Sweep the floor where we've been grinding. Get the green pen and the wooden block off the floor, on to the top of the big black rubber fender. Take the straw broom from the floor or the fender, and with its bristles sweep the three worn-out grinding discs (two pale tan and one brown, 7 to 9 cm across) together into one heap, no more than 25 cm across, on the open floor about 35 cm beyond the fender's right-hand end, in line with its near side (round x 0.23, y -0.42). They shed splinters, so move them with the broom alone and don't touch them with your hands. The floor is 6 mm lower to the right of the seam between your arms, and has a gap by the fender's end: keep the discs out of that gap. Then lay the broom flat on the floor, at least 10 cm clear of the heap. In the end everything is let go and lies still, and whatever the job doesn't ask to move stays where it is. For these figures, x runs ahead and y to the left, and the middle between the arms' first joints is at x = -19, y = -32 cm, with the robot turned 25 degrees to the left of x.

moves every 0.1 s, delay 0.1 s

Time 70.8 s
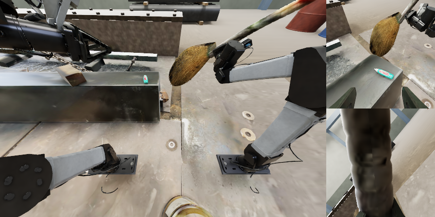C553 R586552398536484592567572486026 L458531335567534566569505427063

R478483471494504478490 L533484496502504488500
R480484471494504478490 L535483497501504487500
R480485471494504478490 L536483497499504486500
R488491477495504482490 L524490499496502489500
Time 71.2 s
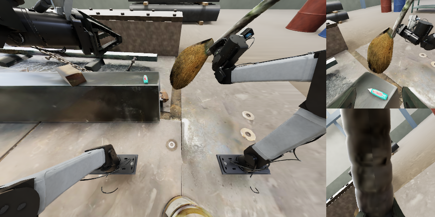C553 R576544391532480593579559486026 L470522334576518563562509422063

R489491476495504482490 L523491501495501489500
R488491474495504481490 L527487503498502490500
R483489470495504479490 L532482501499503489500
R487492476496504482490 L522488502498501491500
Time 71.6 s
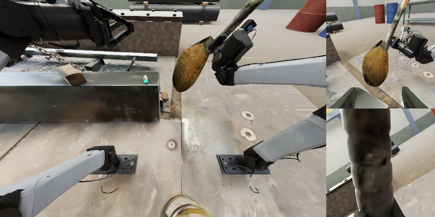C553 R571538384529477593587547485026 L481516333582508557557506418063

R487494475495504482490 L522489506498500492500
R487496474495503481490 L526487509500501492500
R483495470494503480490 L532483511502502492500
R487498477495502482490 L523492514498500494500
